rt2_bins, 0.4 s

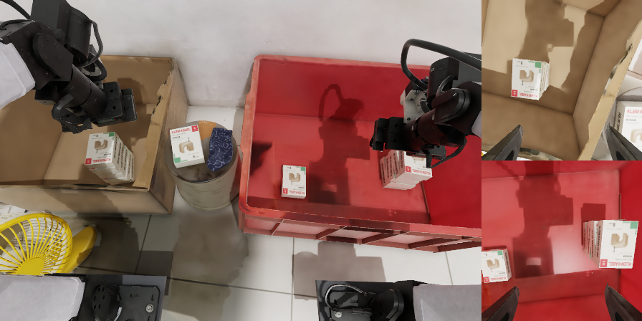R 330 -326 225, 29 -10 -95, -15 -99 6, 84. L 339 277 288, 27 8 -96, 26 -97 -1, 83. Camera 46 6 730, 43 1 -90, 3 -100 0

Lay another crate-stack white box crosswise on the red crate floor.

0 132 88 122 126 130 127 21 130 159 101 129 131 126 22
